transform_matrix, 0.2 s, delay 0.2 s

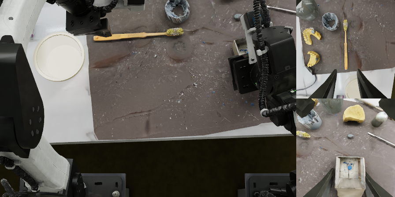R 270 -132 18, 59 16 -79, 26 -96 0, 62. L 326 147 88, -2 -32 -95, -100 -3 3, 47. Camera -2 10 836, 23 7 -97, 0 -100 -7
right matrix: 0.765 0.263 0.588 0.270 0.208 -0.965 0.161 -0.132 0.609 0.000 -0.793 0.018; gripper: 0.062
left matrix: 0.040 -0.999 -0.016 0.326 -0.946 -0.033 -0.321 0.147 0.321 0.028 -0.947 0.088; gripper: 0.047

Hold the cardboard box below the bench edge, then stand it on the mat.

right matrix: 0.750 0.262 0.608 0.274 0.201 -0.965 0.168 -0.131 0.630 -0.004 -0.776 0.023; gripper: 0.076
left matrix: 0.043 -0.999 -0.016 0.327 -0.947 -0.035 -0.318 0.147 0.317 0.029 -0.948 0.086
